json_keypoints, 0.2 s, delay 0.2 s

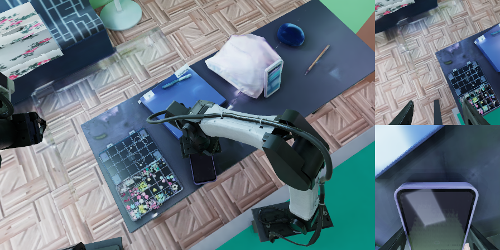R 256 -75 24, -4 -5 -100, -4 -100 5, 73. L 301 319 309, 52 -7 -85, -7 -100 5, 60. Camera 3 17 854, 39 -8 -92, -19 -98 0
{"right": {"points": [261.0, -69.3, 143.3, 257.4, -28.5, 21.3, 254.0, -121.6, 25.9]}, "left": {"points": [239.0, 327.7, 411.6, 298.3, 278.8, 311.1, 303.6, 359.0, 307.4]}}

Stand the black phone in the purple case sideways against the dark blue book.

{"right": {"points": [273.0, -74.7, 208.4, 276.8, -36.5, 91.8, 271.3, -87.7, 86.3]}, "left": {"points": [277.3, 253.9, 387.9, 331.2, 178.6, 301.7, 344.1, 254.6, 280.5]}}
